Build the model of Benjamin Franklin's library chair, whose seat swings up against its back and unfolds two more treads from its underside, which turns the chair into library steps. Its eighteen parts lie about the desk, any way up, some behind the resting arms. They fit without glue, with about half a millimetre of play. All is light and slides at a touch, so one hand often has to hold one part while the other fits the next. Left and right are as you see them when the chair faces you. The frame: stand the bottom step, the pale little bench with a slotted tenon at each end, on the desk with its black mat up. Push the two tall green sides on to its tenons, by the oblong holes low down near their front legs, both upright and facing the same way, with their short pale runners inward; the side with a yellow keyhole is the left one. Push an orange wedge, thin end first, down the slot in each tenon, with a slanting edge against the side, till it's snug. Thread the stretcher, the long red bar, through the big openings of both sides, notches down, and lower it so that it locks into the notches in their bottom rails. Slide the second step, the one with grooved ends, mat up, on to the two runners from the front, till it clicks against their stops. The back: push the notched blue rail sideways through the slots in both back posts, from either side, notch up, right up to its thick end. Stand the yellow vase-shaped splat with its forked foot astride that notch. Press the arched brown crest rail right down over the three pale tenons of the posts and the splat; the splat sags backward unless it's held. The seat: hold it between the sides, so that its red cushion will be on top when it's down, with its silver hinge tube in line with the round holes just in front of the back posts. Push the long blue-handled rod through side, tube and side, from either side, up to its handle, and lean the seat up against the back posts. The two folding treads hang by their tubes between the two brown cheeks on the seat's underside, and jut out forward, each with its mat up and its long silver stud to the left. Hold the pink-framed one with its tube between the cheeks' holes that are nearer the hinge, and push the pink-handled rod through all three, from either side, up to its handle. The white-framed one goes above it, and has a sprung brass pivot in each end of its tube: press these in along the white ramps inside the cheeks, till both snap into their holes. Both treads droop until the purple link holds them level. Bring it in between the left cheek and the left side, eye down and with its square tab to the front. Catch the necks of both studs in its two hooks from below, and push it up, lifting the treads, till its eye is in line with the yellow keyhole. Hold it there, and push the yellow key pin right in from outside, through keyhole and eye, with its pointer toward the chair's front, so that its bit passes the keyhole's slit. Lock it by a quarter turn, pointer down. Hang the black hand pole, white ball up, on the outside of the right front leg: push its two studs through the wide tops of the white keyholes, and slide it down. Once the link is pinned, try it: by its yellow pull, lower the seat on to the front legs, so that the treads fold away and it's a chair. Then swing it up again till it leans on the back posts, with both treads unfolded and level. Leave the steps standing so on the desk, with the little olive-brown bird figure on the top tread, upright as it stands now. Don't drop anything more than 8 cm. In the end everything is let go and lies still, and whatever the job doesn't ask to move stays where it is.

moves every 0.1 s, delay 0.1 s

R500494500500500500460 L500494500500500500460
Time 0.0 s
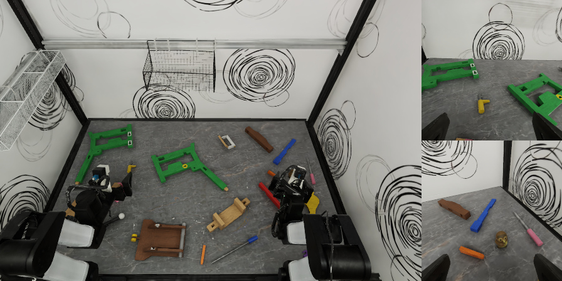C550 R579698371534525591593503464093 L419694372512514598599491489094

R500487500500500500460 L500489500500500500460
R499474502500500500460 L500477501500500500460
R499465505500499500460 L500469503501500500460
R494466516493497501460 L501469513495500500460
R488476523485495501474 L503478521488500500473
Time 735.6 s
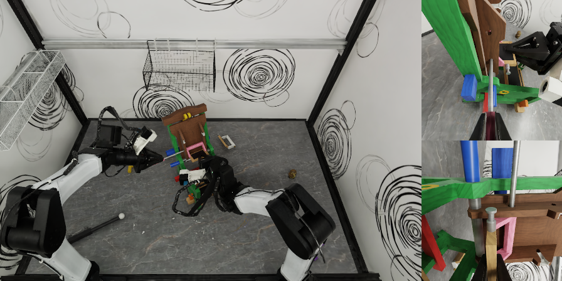C550 R495686386456523587488403520008 L461681379583548529546473416012

L503500502
L503500502
L503500502
L503499502
L503500502
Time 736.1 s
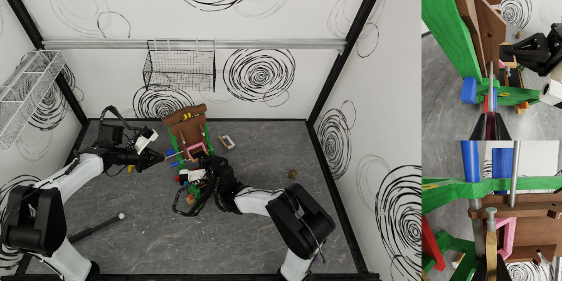C550 R495687386456523587488403520008 L462681380583548529546473415012

L503499502
L503499502
L503500502
L503500502
L503499502
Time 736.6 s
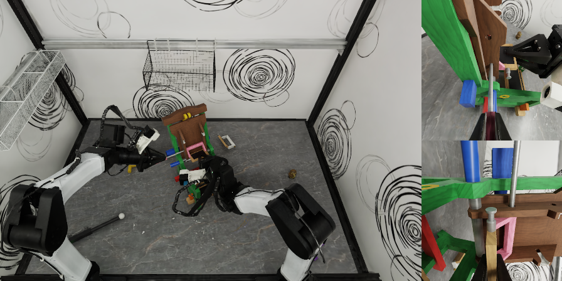C550 R495687386456523587488403520008 L463681380582548529546473416012

L503499502
L503499502
L503500502
L503500502
L503500502
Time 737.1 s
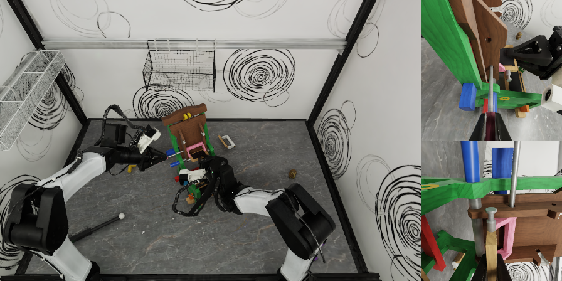C550 R495687386456523587488403520008 L464681381582548529546473416012

L502500501
hold
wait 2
L500500500500501500516
L500500500500501500516
L500500500499500500514
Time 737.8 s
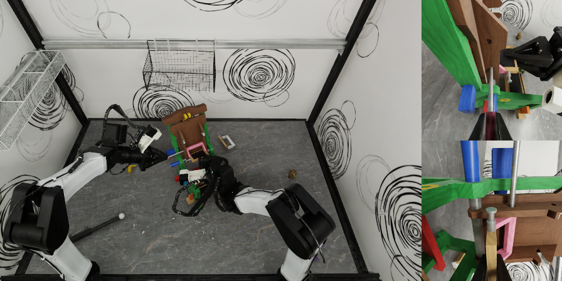C550 R495687386456523587488403520008 L465681381582548529546473416020

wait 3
L497500497500499499500
L495500496501498498500
L491501494503496496500
L489501490504495494500
L486496490506494493500
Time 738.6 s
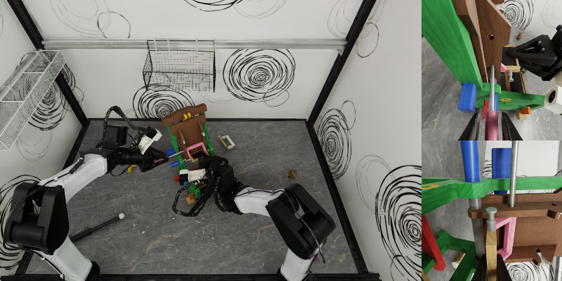C550 R495687386456523587488403520008 L464683380583548530547471417027

L485489493508494492500
L487486494509494491500
L487488493509495491500
L488489492509495491500
L487489492509495491500
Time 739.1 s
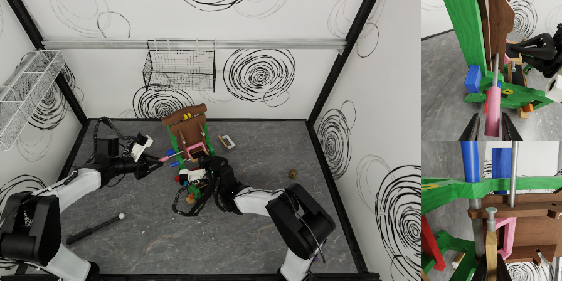C550 R495687386456523587488403520008 L459685378582540540553471420027

L487488492509495491500
L487488492510495491500
L487488491510495491500
L488488491510495491500
L488487492510495492500
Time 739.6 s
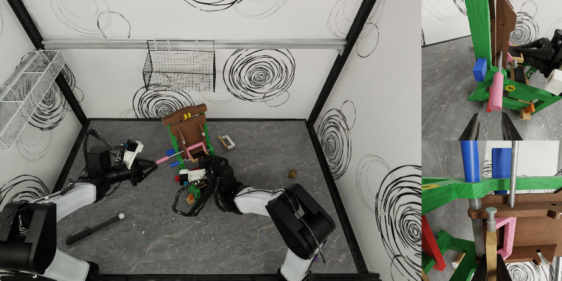C550 R495687386456523587488403520008 L454685375582531549557471423027

L489486492510495492500
L490486493509496493500
L492487493508497494500
L495488495507499496479
L497489495505500498479
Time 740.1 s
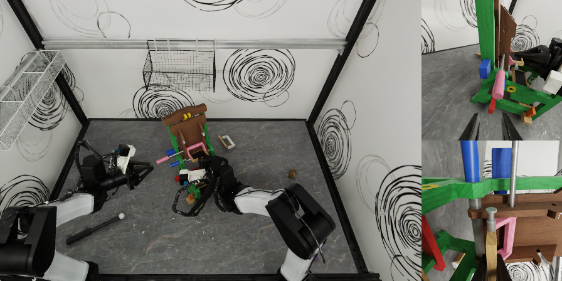C550 R495687386456523587488403520008 L451685374580522556560471425022

L497491495504500499490
L497493495503500499500
L497494495503500499500
L497494495503500499500
L497495494503500500500
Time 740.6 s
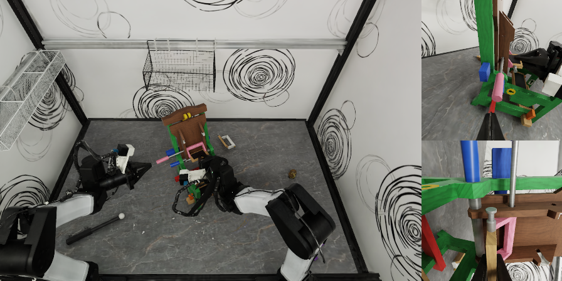C550 R495686386456523587488403520008 L451683374580520556560471425003

L497495494
L499495495
L500496495
L500496496502501500500
L501496497
L502496497
L503496498502502500500
L503496499
L504496500
L504497500502502500500
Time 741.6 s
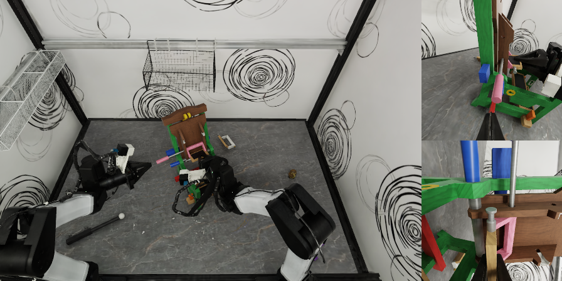C550 R495686386456523587488403520008 L451683374580519556559472425003

L504498501
L503498502501502500500
L504497501
L504496501
L504498500501502500500
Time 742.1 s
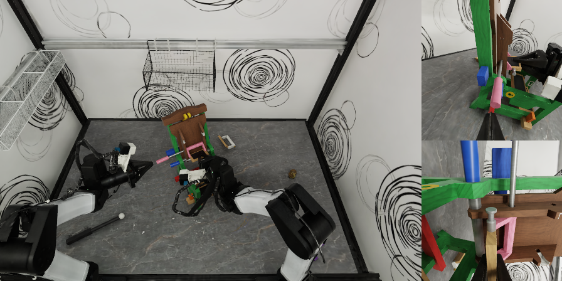C550 R495686386456523587488403520008 L452682375581519555558472424003

L503499500
hold
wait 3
L502499499
L503499500501502500500
L504500500
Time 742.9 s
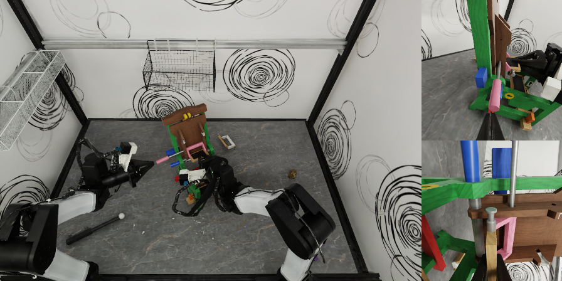C550 R495686386456523587488403520008 L453682375582519554557472423003

L504500501
L505500500501502500500
L505498501
L504497502
L503497502502502500500
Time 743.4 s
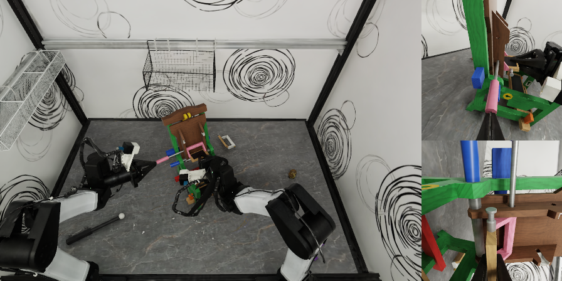C550 R495686386456523587488403520008 L455683375583519552556472422003

L503498502
L503498502
L504498502
L505498502502502500500
L506498502
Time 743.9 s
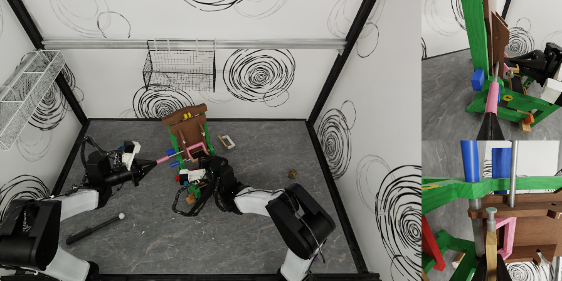C550 R495686386456523587488403520008 L456683376583519552555472422003

L500500500500500500500
L500500500
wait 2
L500499500
L501499500
L501498500
L501497500501500500500
L502497500
L502496501
L503496501
L503496501501501500500
L503497501
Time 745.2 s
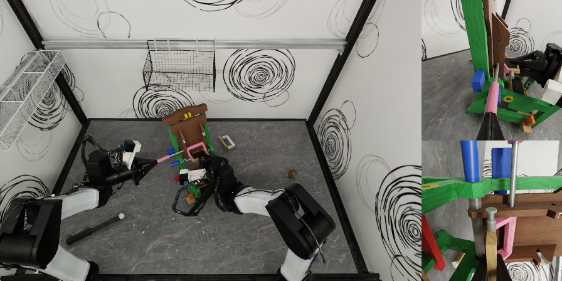C550 R495686386456523587489403520008 L456682377584519552555472421003

L503498501
L503499501
L503500502
L503500502500501500500
L502501502
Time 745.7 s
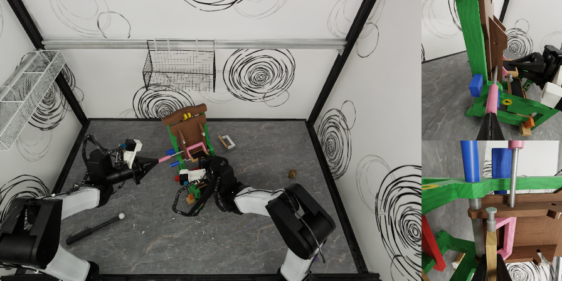C550 R495687386456523587489403520008 L457681377584518551554473420003

L503501502
L503501501
L504501501
L504501501
L505501501
L505501502
L505501501
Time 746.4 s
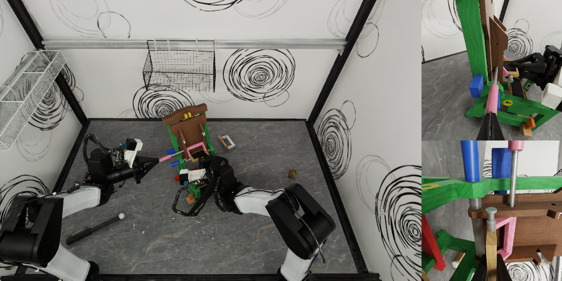C550 R495686386456523587489403520008 L458681378584518551554473420003

L504501501
L503501501
L503501501
L503501501
L503501501
L503501501
L502501501
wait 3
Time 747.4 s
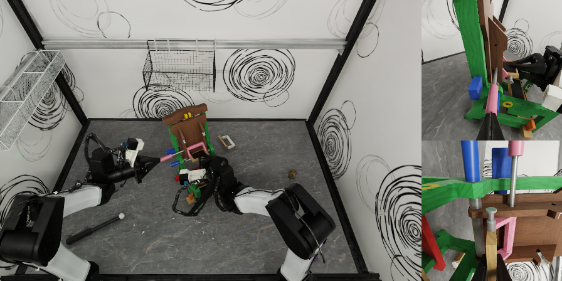C550 R495686386456523587488403520008 L459681378584518550554473420003

hold
L501502500499501500500
L502502500
L503503500
L503504500
L504504500499502500500
L504504500
L505504500
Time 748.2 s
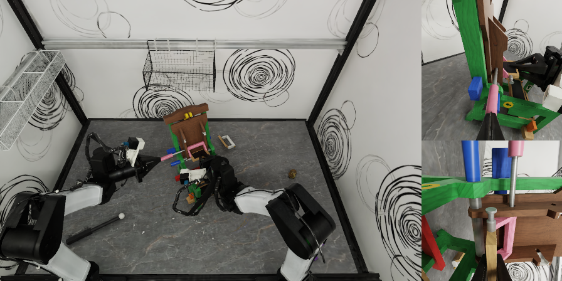C550 R496686386457523587489403520008 L459681379585518550553474420003

L505504499
R499501499 L505504499
R498501498 L500500500500500500500
R498501498
R498501498
R498501498
R498501498 L499499499
R498501498 L500498499
R498501498 L500498500
R498501498 L501498500
R498501498 L502498500501501500500
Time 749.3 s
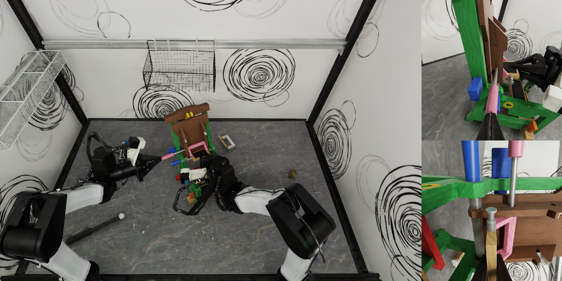C550 R496686387457523587489403520008 L460681380585518550553474419003

R498501498 L502498501
L501498502
L500500500
L500500500
hold
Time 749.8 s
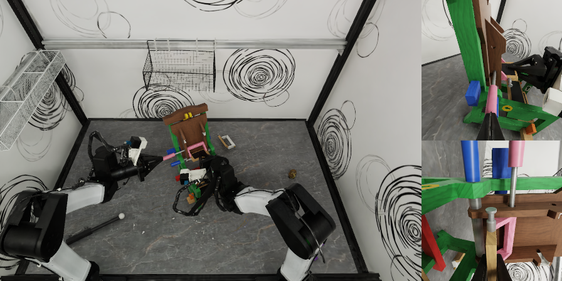C550 R496687386456523587488403520008 L461681379586518549552474418003

hold
L498500500
L497500501
L498500501
L499500502
L500499502500500500500
L501499503
L502499503
L501499503
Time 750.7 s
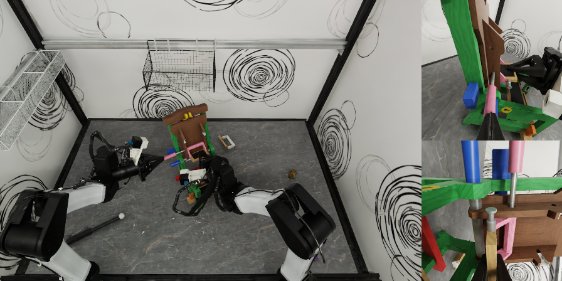C550 R496687386456523587488403520008 L462681379586517548551475418003

L500500503500500500500
L500499504
L500499504
L500498504
L499497504501500500500
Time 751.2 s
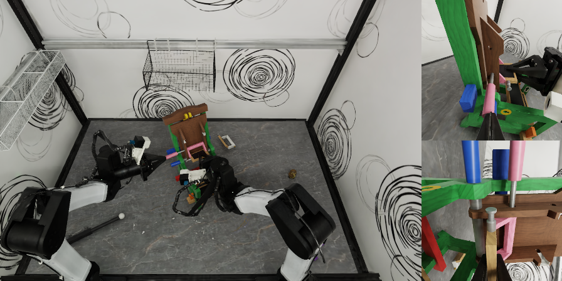C550 R496687386456523587488403520008 L464681380587518547550474417003

L499497505
L499497505
L500498504
L500498504500500500500
L500498504
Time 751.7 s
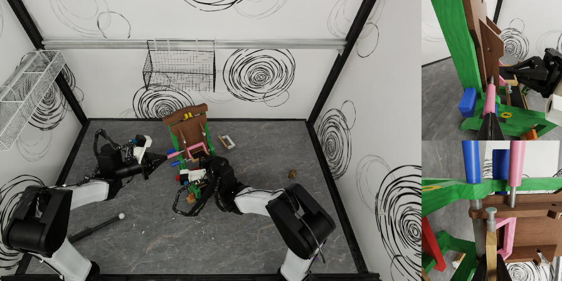C550 R496687386456523587488403520008 L465681381587517546549474417003

L500498504
L499498503500500500500
L499499503
L499499504
L499499503
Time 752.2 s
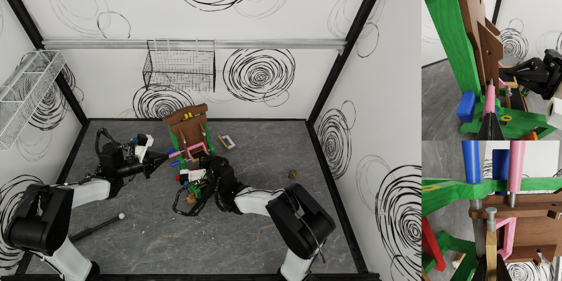C550 R496687386456523587488403520008 L466681381587517545548475416003

L498499503
L497499503
L496499503
L496499502
L496499502
L496499502
L496499502
L496499502
L497499502
L498499501
L498499501
L498499501
L498499501
L498499501
L498499501
L498499501
L499499501
L499499501
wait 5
L500499501
L501499501501501500500
L502499502
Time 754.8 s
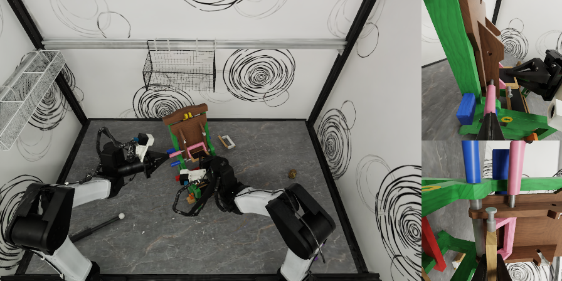C550 R496687386456523587488403520008 L467681382587517545548475416003

L503500502
L503502501
L504504501
L505504501
L505504501499502500500
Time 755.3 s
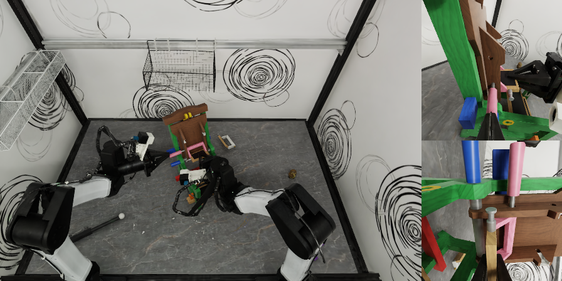C550 R496687386456523587488403520008 L467680383587517546548475416003

L506503501
L506503500
L507504499
L507504499499503500500
L507504500
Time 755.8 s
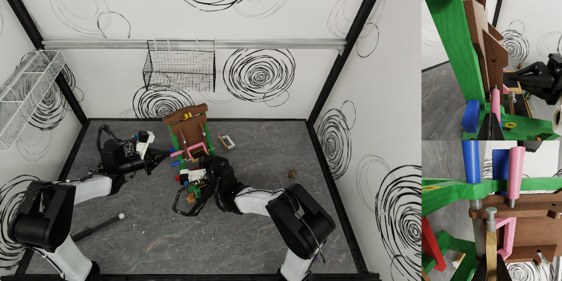C550 R496687386456523587488403520008 L467679384587516546548476416003

L507504500
L508504498
L508504498500503500500
L507504497
L507504497
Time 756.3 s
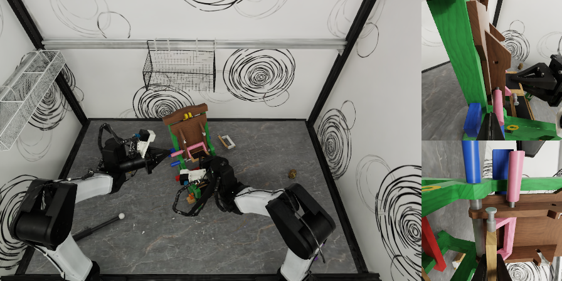C550 R496687386456523587488403520008 L467679386588516545548476416003

L507504496
L507504496
L507504496
L507504496
L507504496
L506503496
L505503496
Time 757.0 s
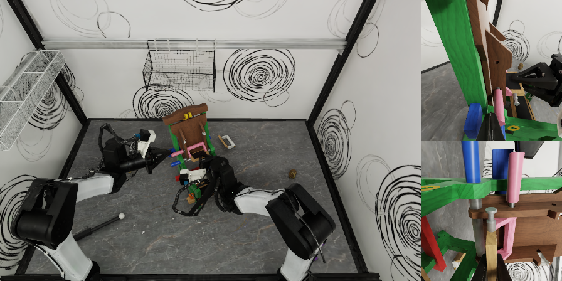C550 R496687386457523587489403520008 L468680386588516545548476416003

L500500500500500500500
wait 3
L499500499
L497500498
L496500497500499500500
L494500497
L493500496
L491501495499498500500
L492502493
L492502491
L492501491
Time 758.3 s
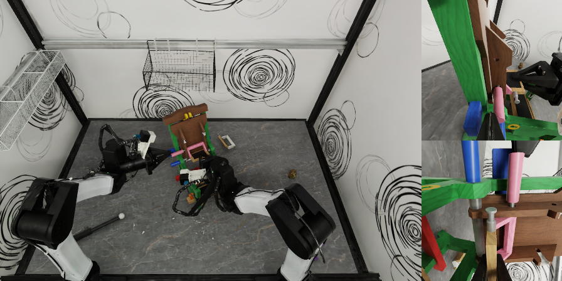C550 R496687386457523587489403520008 L467681385588517545548475416003

L492498492500498500500
L492495492
L491494492
L491494492501498500500
L491495492
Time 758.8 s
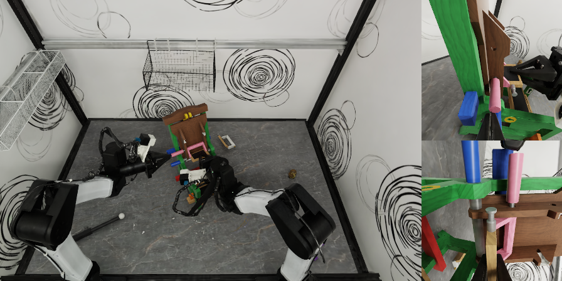C550 R496687386456523587489403520008 L467683383587518545548473417003

L492496492
L492497492500498500500
L492496494
L492494496
L492493496
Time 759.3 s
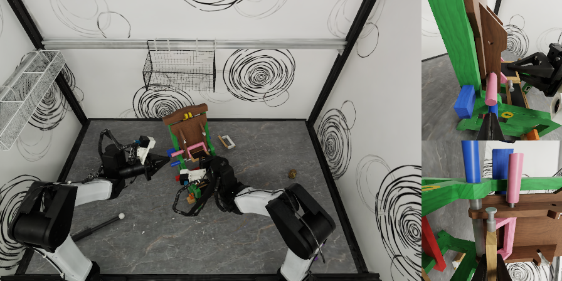C550 R496687386456523587489403520008 L467684381587519545548472417003

L492494496
L492495496
L492495496
L493495497
L492495497
L492495497
L493495497
L493495497
L492495497
L492495497
L493495497
L492495497
L492495497
L493495497
L493495497
L492495497
L492495497
L492495497
L493495497
L492495497
L494495498
